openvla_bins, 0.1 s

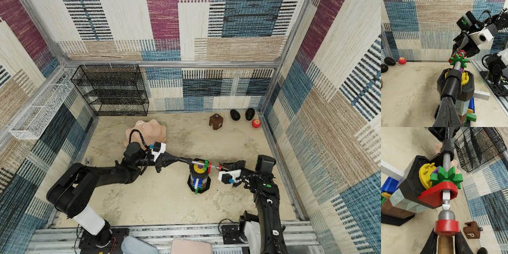R 138 174 776, -77 -20 61, 15 -98 -13, 21. L -61 142 788, 100 -2 1, 2 77 -64, 0. Camera 893, -1 -64 -77

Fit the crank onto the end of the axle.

126 128 128 128 128 128 29 128 128 128 128 128 128 0
